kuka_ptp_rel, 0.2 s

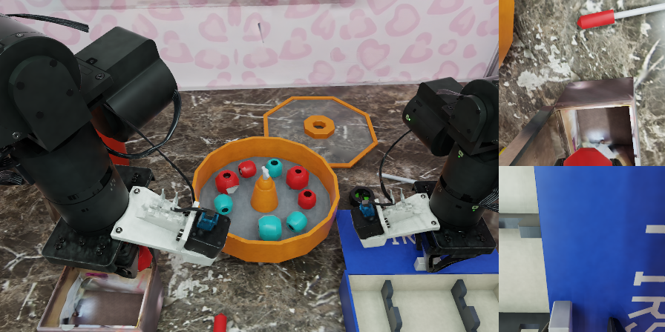R joints 15 90 59 -60 0 -72, 253 -239 68, 0 0 -100, 100 -5 0, 33. L joints -41 82 75 -74 1 65, 204 126 166, 10 -11 -99, -96 27 -13, 25. Camera -56 19 543, 71 -4 -70, -6 -100 0

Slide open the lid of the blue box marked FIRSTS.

R: PTP_REL {A1 -0.14, A2 0.02, A3 0.14, A4 -0.17, A5 0.24, A6 -0.17}
R: GRIP(32.3)
L: PTP_REL {A1 3.96, A2 -3.61, A3 -3.54, A4 0.48, A5 0.67, A6 1.12}
L: GRIP(15.2)
